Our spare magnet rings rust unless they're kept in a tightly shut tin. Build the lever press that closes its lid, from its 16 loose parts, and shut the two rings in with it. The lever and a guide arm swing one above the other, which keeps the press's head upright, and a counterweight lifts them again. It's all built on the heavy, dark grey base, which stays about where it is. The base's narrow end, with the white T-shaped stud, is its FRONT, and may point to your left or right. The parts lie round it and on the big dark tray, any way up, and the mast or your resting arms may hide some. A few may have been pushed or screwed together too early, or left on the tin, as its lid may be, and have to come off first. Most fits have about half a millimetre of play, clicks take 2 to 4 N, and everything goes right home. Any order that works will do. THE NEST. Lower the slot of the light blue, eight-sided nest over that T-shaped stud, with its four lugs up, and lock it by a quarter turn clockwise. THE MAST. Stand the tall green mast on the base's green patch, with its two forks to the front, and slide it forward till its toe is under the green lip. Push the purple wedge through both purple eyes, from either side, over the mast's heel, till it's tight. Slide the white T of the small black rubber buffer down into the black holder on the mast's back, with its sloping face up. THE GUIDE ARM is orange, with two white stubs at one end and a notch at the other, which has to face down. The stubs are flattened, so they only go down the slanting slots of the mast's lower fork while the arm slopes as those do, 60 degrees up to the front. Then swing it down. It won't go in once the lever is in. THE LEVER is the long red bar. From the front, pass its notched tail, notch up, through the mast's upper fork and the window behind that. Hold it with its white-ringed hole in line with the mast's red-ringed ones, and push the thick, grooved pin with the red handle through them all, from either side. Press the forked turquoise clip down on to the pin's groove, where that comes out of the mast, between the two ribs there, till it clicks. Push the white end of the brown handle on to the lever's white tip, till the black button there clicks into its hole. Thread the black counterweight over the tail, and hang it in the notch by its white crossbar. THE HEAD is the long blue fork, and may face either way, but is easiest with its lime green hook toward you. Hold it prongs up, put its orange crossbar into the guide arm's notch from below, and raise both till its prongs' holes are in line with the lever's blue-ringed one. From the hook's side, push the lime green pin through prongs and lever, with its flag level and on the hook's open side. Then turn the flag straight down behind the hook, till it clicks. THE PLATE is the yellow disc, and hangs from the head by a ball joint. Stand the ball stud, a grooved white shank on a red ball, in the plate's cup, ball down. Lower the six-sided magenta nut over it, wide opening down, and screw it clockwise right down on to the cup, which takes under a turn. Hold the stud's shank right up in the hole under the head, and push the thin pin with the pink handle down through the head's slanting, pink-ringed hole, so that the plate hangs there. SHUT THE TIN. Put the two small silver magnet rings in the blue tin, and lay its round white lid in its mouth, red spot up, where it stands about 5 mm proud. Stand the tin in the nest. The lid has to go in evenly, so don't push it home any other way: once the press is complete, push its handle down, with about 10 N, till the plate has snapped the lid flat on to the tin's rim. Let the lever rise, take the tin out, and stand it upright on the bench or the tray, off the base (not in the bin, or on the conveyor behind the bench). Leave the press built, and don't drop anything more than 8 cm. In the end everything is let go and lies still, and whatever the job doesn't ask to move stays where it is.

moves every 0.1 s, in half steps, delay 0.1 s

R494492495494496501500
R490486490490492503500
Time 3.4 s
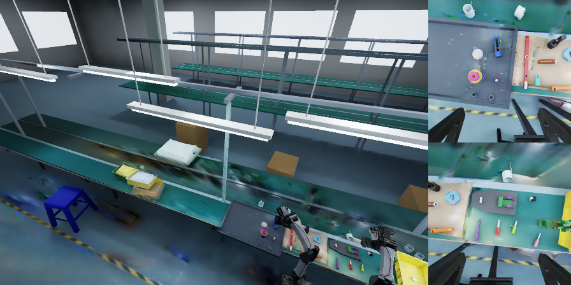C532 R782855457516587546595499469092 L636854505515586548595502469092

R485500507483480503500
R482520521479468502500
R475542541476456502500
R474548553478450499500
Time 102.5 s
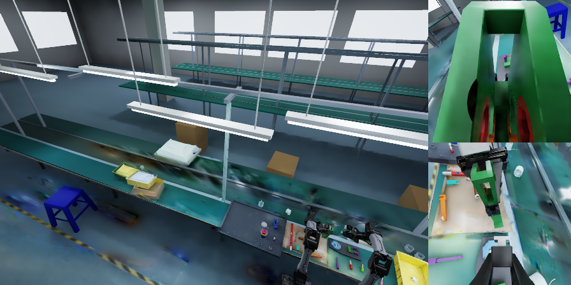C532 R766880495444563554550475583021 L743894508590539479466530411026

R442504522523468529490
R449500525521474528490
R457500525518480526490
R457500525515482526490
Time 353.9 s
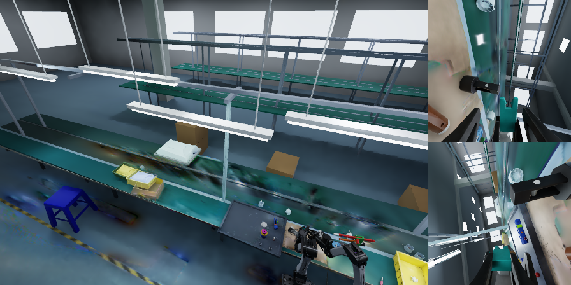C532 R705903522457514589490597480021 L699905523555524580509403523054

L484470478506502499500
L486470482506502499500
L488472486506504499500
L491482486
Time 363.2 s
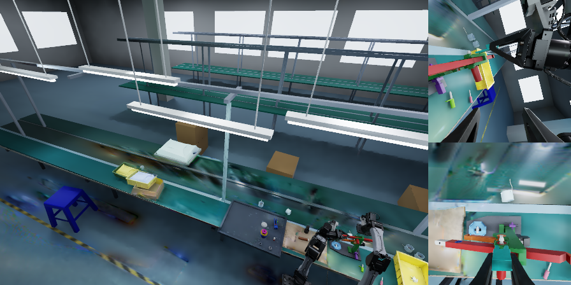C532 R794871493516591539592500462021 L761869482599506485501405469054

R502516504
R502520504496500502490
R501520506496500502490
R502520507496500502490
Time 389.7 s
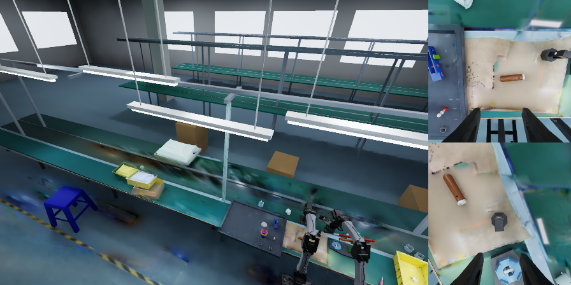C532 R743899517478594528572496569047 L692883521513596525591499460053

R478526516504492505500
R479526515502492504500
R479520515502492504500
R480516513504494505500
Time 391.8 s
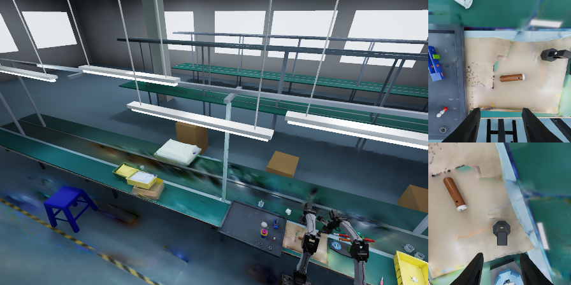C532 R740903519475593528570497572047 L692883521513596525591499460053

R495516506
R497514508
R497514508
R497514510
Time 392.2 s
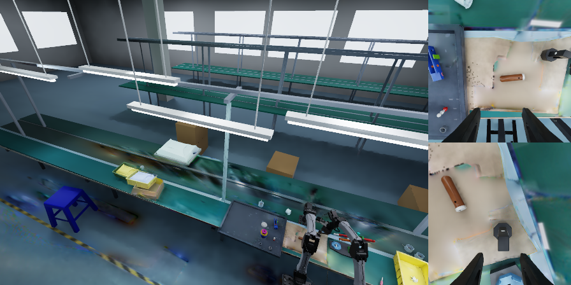C532 R739906520475593527569497572047 L692883521513596525591499460053

R497516508
R496516509
R498516509
R497514510
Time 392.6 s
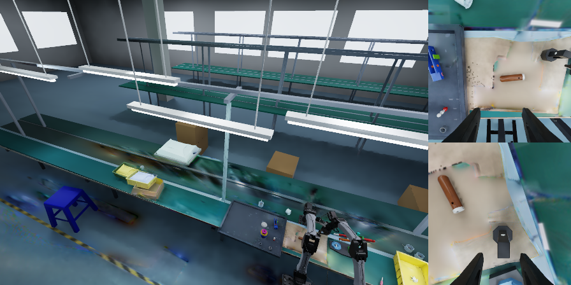C532 R739909520475593527569497573047 L692883521513596525591499460053

R497516510
R497516508
R497516508
R499510504
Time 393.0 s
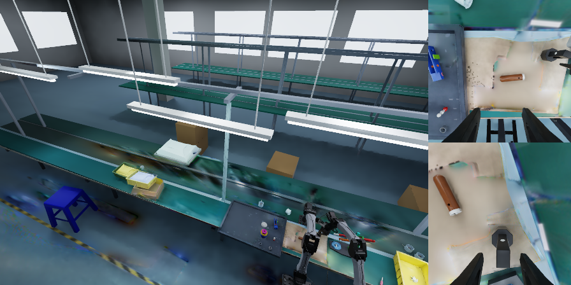C532 R738911521475593527568497573047 L692883521513596525591499460053

R501504506
R502500504
R502498504
R502498504
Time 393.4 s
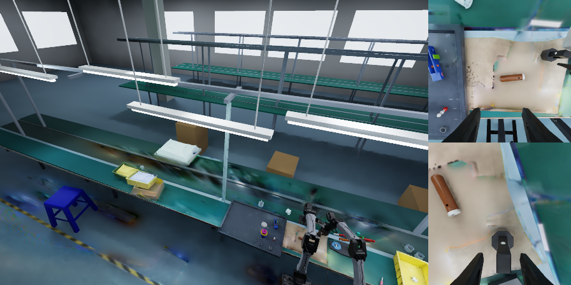C532 R738912521475593527568497573047 L692883521513596525591499460053

hold
hold
R502500501500502500460
R502500501500502500460
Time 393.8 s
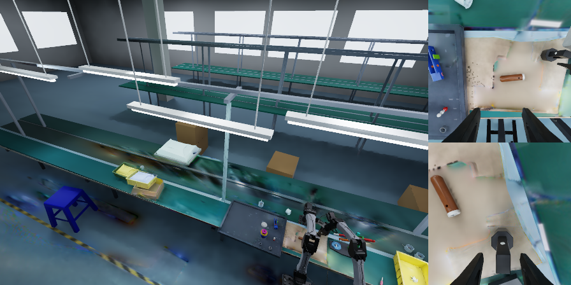C532 R738912522475593528569497572037 L692883521513596525591499460053

R502498501500502500473
R502498501500500500485
R502500501500500500485
R502498501500500500485
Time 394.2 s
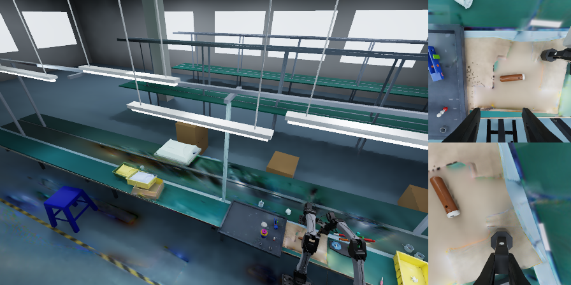C532 R738912522475593528570498572016 L692883521513596525591499460053

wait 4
R501496498
R501492496497500500490
R500484493
R500478493
R500466490496500499490
R500452490
R506436492499502502490
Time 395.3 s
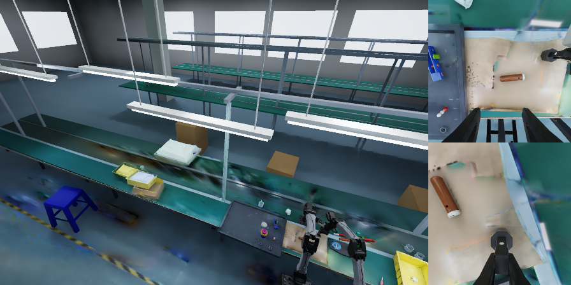C532 R738912521475593525570499572016 L692883521513596525591499460053

R512420494502504501490
R536398499508512503490
R553386499511518506490
R586382494512528507490
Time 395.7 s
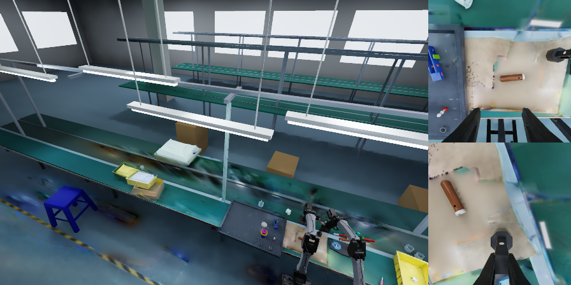C532 R739904522475593526571499571016 L692883521513596525591499460053

R606376491516534509490
R601382485516532509490
R584384480517528507490
R568384478520522507490
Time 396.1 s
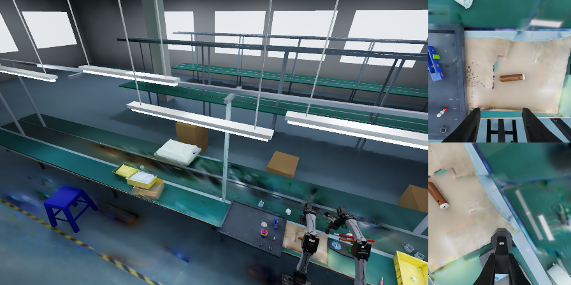C532 R757895522480592532582498557016 L692883521513596525591499460053

R539396481520514507490
R538392479521514505490
R547384477524516505490
R563372475526520505490
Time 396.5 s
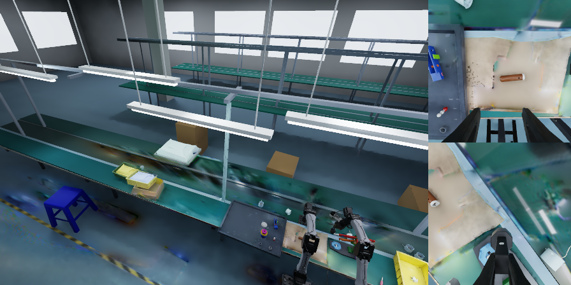C532 R767893521482592533587500549016 L692883521513596525591499460053

R553376479528516503490
R553378475527518500490
R551380468527518500490
R559378464526520499490
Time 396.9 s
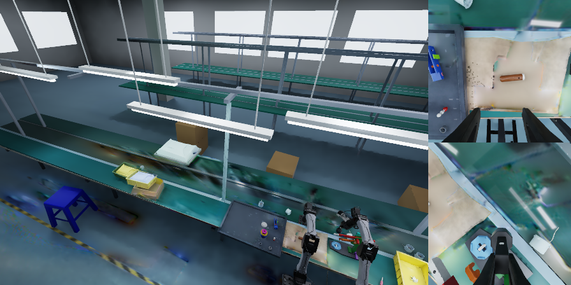C532 R778889518485591538592499539016 L692883521513596525591499460053

R543382469526514499490
R551386465524516498490
R553388462524518498490
R562386456525520496490
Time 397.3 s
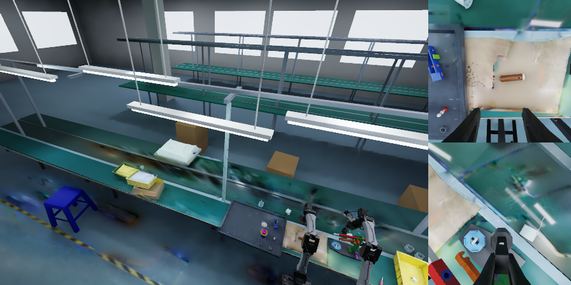C532 R788885515489591540596498530016 L692883521513596525591499460053

R546388462524516495490
R548386458525518493490
R548386456525518493490
R556388447523522492490
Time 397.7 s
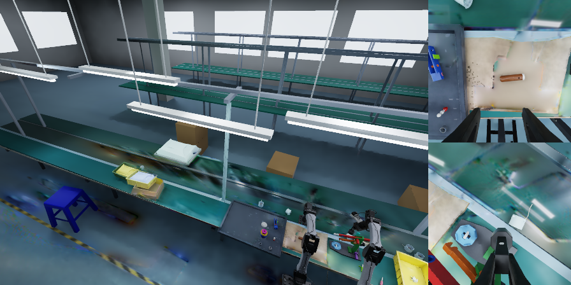C532 R799882510493590542598498519016 L692883521513596525591499460053

R542394456520518493490
R547394450522520491490
R548396446520520490490
R556404437517524490490
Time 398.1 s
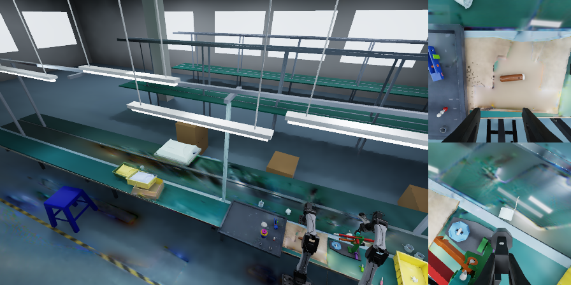C532 R808879505498590544600498509016 L692883521513596525591499460053

R539410447517518490490
R543408442516522489490
R542404436516522489490
R547404430514526488490
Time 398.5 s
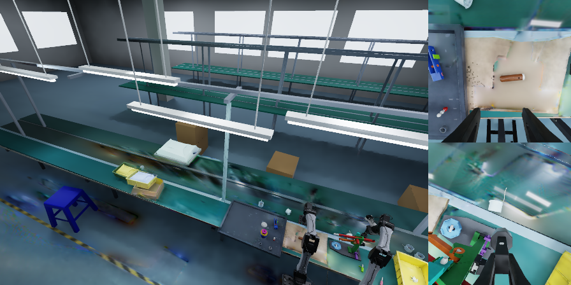C532 R817878498502590543600499498016 L692883521513596525591499460053

R549404420514530488490
R551404414512532487490
R535406426512526487490
R522416427508526489490
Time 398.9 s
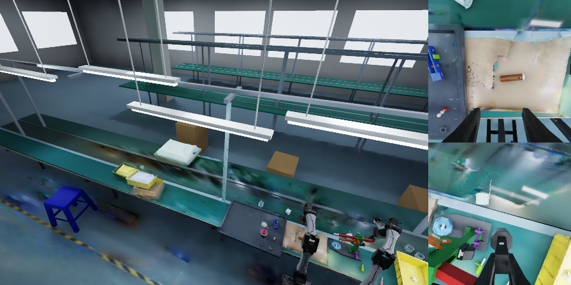C532 R827876488508591542599499483016 L692883521513596525591499460053

R514426431507526490490
R510430436507526490490
R492436440507526490490
R484440448507526490490
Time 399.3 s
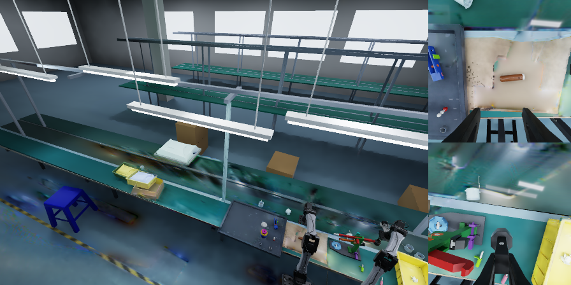C532 R831874480511592538596500472016 L692883521513596525591499460053

R481438461508520489490
R489432482513516482490
R489434492514512481490
R486440492513510482490
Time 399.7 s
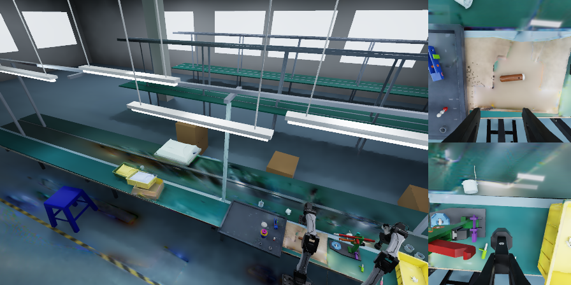C532 R828875474511594534593502463016 L692883521513596525591499460053

R490436497516506482490
R489436502516504482490
R487436500516504482490
R483438500516504482490
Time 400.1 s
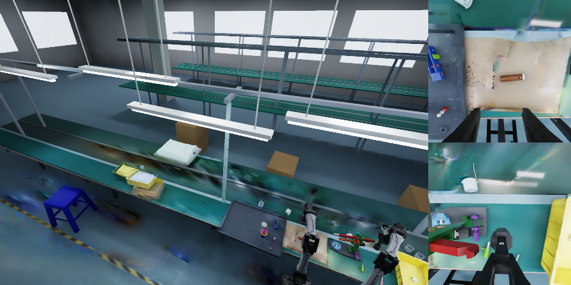C532 R826876474511594532592502461016 L692883521513596525591499460053

R486438499516502482490
R494434498516502482490
R501432498517502480490
R501434498517502480490
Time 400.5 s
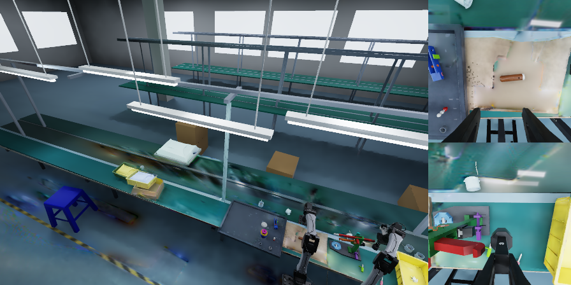C532 R824876474511594532592503460016 L692883521513596525591499460053

R501434498515502479490
R501434498515502479490
R500438497513502482490
R498452499512500487490
R500474500508500493490
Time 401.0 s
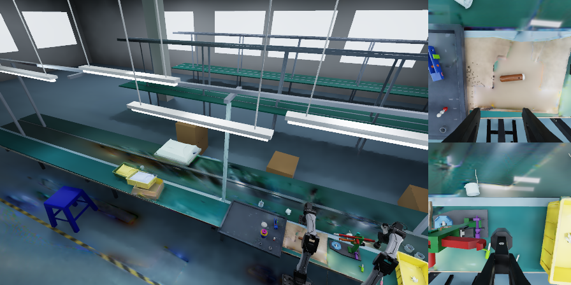C532 R824870474517591537591499460016 L692883521513596525591499460053

R502492501
R503504502
R502506501
hold
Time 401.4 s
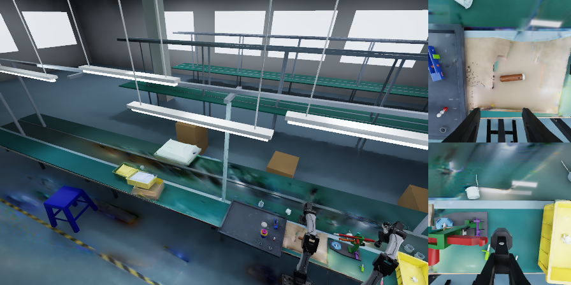C532 R824868474520590539591498460016 L692883521513596525591499460053

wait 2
R500504503
R496504505
R495506506
R494506508499500502490
R494504508
R494502508
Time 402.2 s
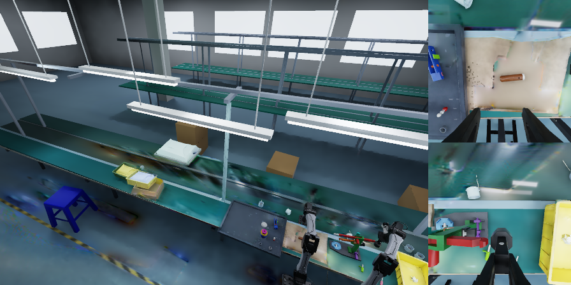C532 R824868474519590539591498460016 L692883521513596525591499460053

R495504506499500502490
R495504506
R494504505
R492504507
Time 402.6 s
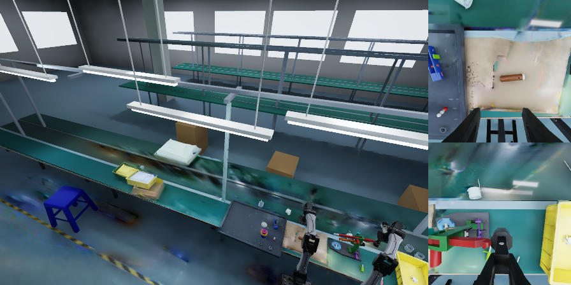C532 R823868475519590539592498460016 L692883521513596525591499460053

R491504506498500503490
R491504506
R492506504
R489506504
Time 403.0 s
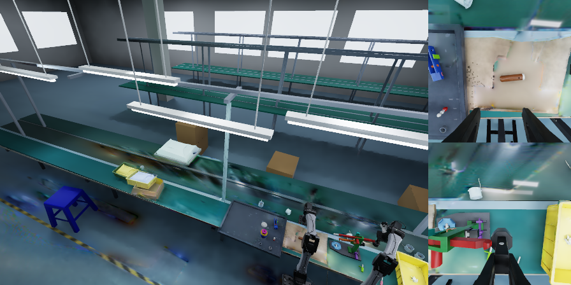C532 R822868476519590539591498460016 L692883521513596525591499460053

R486506505
R485506507
R485504507499498504490
R489502504
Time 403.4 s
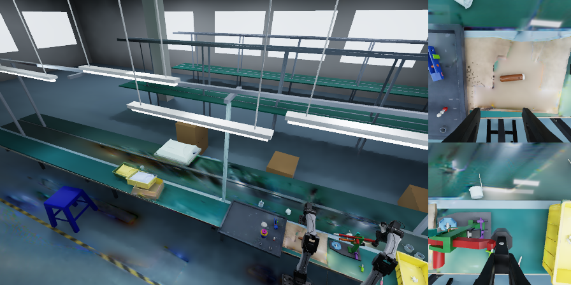C532 R821869476518591538592499460016 L692883521513596525591499460053

R490500503
R492500501
R492500501
R492500501
R492500501
R493500502
R494500501
R496500499
